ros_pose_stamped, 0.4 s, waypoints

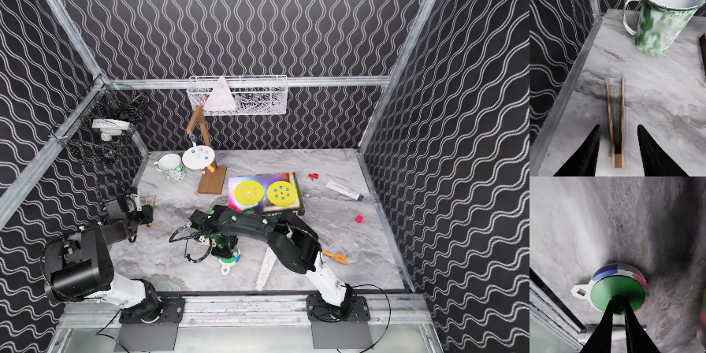R 180 67 48, -1 -2 -100, 96 -27 0, 15. L 352 426 61, 72 13 -68, 18 -98 0, 45. Camera -126 -70 867, 63 0 -78, -1 -100 -1
right_pose: {position: {x: 0.1804, y: 0.0666, z: 0.0477}, orientation: {x: 0.798, y: 0.602, z: -0.008, w: 0.005}}
right_gripper: {position: 0.0153}
left_pose: {position: {x: 0.3516, y: 0.4256, z: 0.0614}, orientation: {x: -0.913, y: -0.084, z: -0.399, w: 0.035}}
left_gripper: {position: 0.0448}

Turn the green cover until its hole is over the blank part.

right_pose: {position: {x: 0.1798, y: 0.0681, z: 0.0411}, orientation: {x: 0.826, y: 0.564, z: -0.003, w: -0.004}}
right_gripper: {position: 0.0103}
left_pose: {position: {x: 0.3516, y: 0.4254, z: 0.0616}, orientation: {x: -0.912, y: -0.085, z: -0.400, w: 0.037}}
left_gripper: {position: 0.0446}
